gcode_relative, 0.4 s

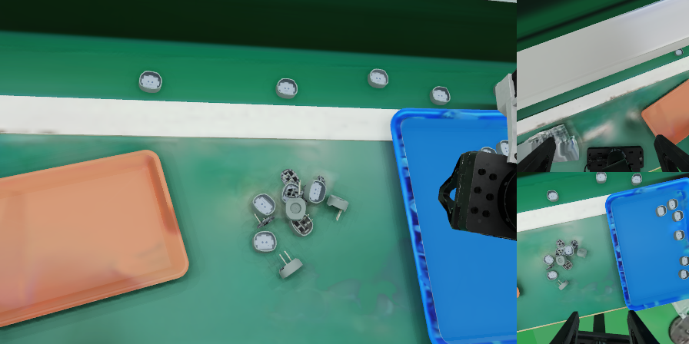R 257 -278 232, 33 2 -94, 15 -99 4, 47. L 189 353 302, 47 -1 -88, 0 -100 1, 95. Camera 0 1 705, 40 -15 -90, 25 -93 26

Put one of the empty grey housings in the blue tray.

T1 G91 G1 X-17.3 Y86.1 Z-73.3 A0.5 B8.9 C11.9 S46.3
